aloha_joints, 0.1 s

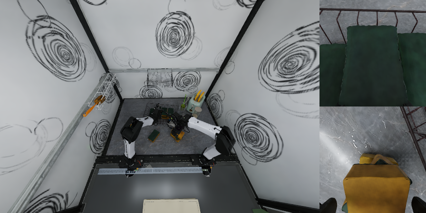R joints 42 90 67 -57 -2 -10, 223 -90 109, 10 14 -99, 80 -60 0, 91. L joints -33 110 62 5 -19 -17, 442 80 74, 76 -11 -64, -14 -99 1, 54. Camera -129 65 889, 64 -1 -77, -2 -100 0
[-0.576, 1.921, 1.088, 0.092, -0.325, -0.304, 0.58, 0.739, 1.570, 1.163, -0.998, -0.037, -0.170, 0.99]

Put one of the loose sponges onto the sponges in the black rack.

[-0.572, 1.940, 1.052, 0.146, -0.321, -0.286, 0.20, 0.737, 1.580, 1.114, -0.929, -0.037, -0.153, 1.00]
